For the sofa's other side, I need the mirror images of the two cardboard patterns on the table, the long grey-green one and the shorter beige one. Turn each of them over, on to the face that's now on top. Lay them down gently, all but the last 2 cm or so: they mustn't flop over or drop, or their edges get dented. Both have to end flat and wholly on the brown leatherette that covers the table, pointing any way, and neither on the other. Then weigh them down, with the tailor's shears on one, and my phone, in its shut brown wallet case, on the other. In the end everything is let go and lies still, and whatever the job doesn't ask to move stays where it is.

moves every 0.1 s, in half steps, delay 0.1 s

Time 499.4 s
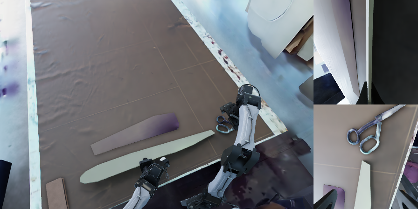C560 R599720355503599511543508410092 L484750309478567571519574436002

L495496503
L496496501
L496496501
L496496501
L497496501
L497496501
L497496501
L497496501
L497496501
L497496501
L497496501
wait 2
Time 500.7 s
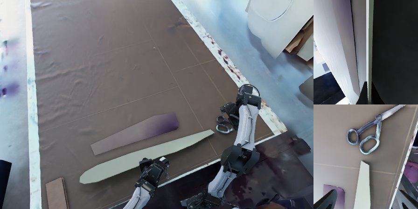C560 R599720355503599511543508410092 L483750309477566571519575436002

hold
hold
R503506503498484499494 L501502498502500501540
R506514506497468501494 L503508499502500501540
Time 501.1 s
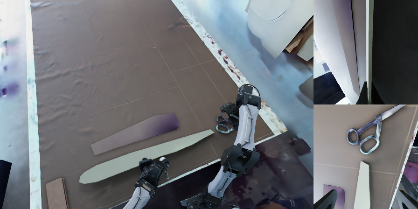C560 R599720355503599511544508411090 L482750309476566571518575437017

R511522510497454501487 L508514496499502496540
R514530515496448501487 L516520495498504493540
R515538518495444503489 L523524495499504489540
R519540519495442503495 L525526495499504489524
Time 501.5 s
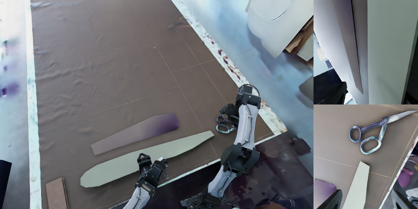C560 R599723355502600508564505423073 L480750308472565571516576437084

R521534519497442503500 L528530497500504487508
R520528521499442502500 L532530500500506487500
R520524523501442503500 L532532500500506485500
R520524523501442503500 L534530498500504485500
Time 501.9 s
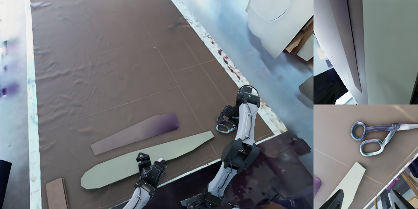C560 R601728356499600505582503443072 L479752307471565570515576437091

R522526524501442503500 L537526491503504484500
R522528524501442503500 L541522484503504484500
R520528521501442503500 L543518476501504484500
R520528521501442503500 L544512474502504482500
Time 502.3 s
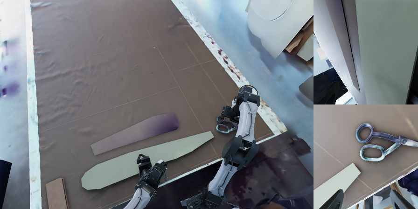C560 R603732359498600503595503468072 L480755305470564570514576436091

R520526521501442503500 L540510473502504482500
R520528521501442503500 L538508468502504482500
R521528519501442503500 L536502467502502482500
R520530517499442502500 L536496465502502482500
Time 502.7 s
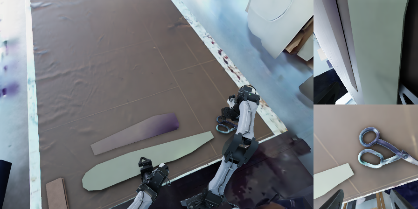C560 R605736361498600502600502496072 L482756301471564571514576437091

R522530517499442502500 L535482463501502484500
R522530516499442502500 L534470460499502483500
R521530513497444501500 L531448464499500485500
R522530511497446501500 L527440469494500486500
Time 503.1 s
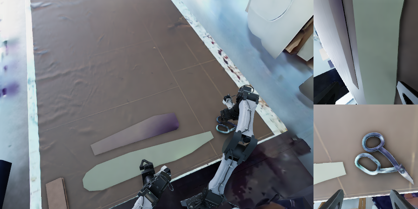C560 R606740363498600501597502523072 L484750297472562573514578439091

R518524508497458501500 L526448479494500486500
R520526504497458501500 L526470485494502486500
R523528505498454499500 L523498482491504489500
R527530509498448499500 L524510485491504489500
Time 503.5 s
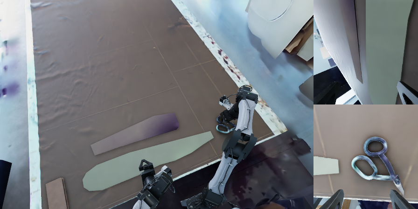C560 R607742364497600500590503544072 L484743296471562573515578439091

R529534514499446497500 L528506490494504486500
R529534514499444496500 L532504493497504484500
R530534512499444496500 L532502493497504484500
R527526509499458496500 L529502495497504484500
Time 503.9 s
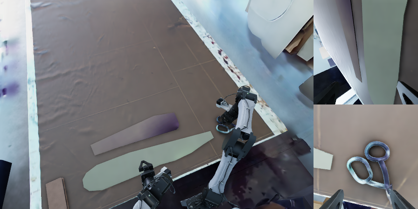C560 R608746366497600499575502567072 L485743295471563572515577439091

R527526509499462496500 L524502497496504486500
R527526507499464496500 L517504499497504491500
R529526507499464496500 L511504499497502495500
R529528507497466497500 L506502500
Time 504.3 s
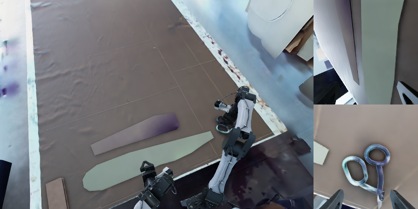C560 R610748367499600500561501579072 L487743295475565572519576437091

R529530507497466497500
R527530507497466497500
R523524499497472497500
R521518500499482497500
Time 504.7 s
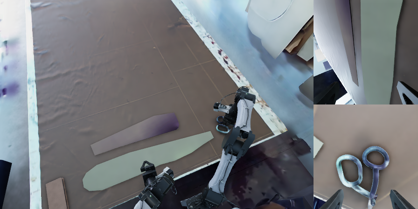C560 R611751369500600500547500588072 L488743295476566572519575437091

R520516498499490497500
R518516495
R517516493
R516514490
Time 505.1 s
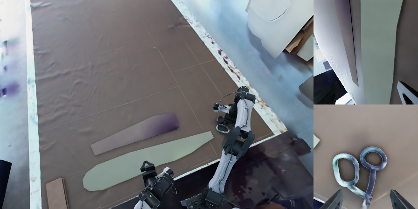C560 R612751370501600501543498590072 L488743295476566572519575437091

R514514490
R509514492
R503512497
R498506499
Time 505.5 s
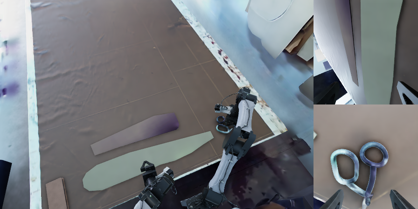C560 R614753369501600500544500590072 L488743295476566572519575437091

hold
R497494501
R497494501
R497494501
R497494501
R497494501
R500494500
R500494500
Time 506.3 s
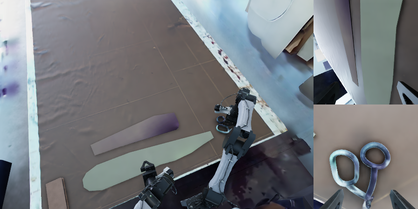C560 R614753369501600499544500590072 L488743295476566571519575437091

R498496499
R498496499
R499498497
hold
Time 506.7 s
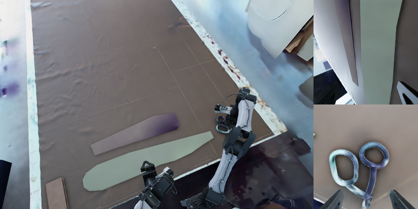C560 R614753369501600500544500590072 L488743295476566571519575437091

hold
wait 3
R500514500
R499528497500502500500
R499542497
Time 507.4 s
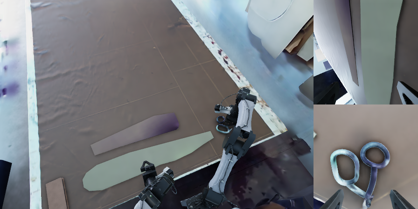C560 R614754368500600498543502590072 L488743295476566571519575437091

R501544503
R505526512507504498500
R506520514509504497500
R506520514508504496500
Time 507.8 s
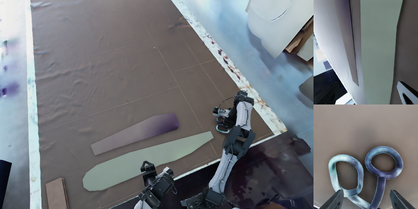C560 R613760367499600496543504590072 L488743295476566571519575437091

R503522509505502497500
R505512512508502496500
R504518508505504497500
R503520505
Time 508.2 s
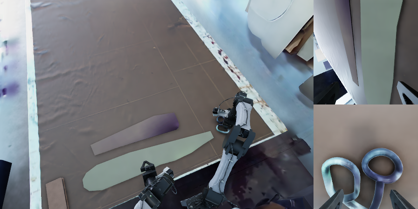C560 R613763367500600497543503590072 L488743295476566571519575437091

R504520508505504497500
R502520507
R502516507505504497500
R502510507
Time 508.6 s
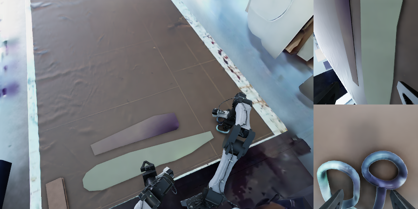C560 R613765367500600497544503590072 L488743295476566571519575437091

R504508506
R504506506
R503506505
R501506504
